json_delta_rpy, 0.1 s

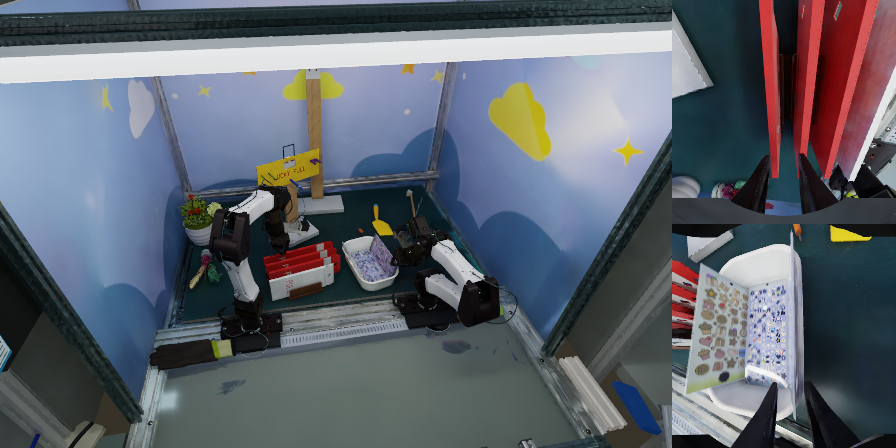R 141 -228 87, 46 35 -82, 21 -94 -28, 30. L 221 184 140, 1 -8 -100, -98 -20 0, 30. Camera -795 143 1051, 77 -12 -62, -15 -99 0

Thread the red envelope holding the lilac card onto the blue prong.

{"right": {"grip": 0.33}, "left": {"position": {"x": 1.5, "y": 0.2, "z": -0.5}, "grip": 0.33}}
